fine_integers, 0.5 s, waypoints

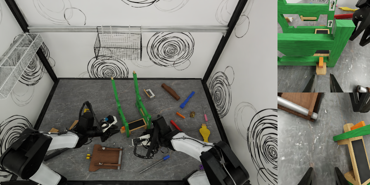R 229 -82 61, 22 62 -75, 90 16 40, 34. L 285 61 81, 32 -83 -46, -93 -37 1, 25. Camera -125 -53 897, 64 -1 -77, -1 -100 1
22886,-8208,6126,-16288,-22331,-9999,3450,28453,6137,8063,18882,-12702,11327,2527

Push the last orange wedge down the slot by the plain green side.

24836,-14067,8664,-19961,-20292,-8496,3380,28875,5980,8648,18778,-12721,11583,2622
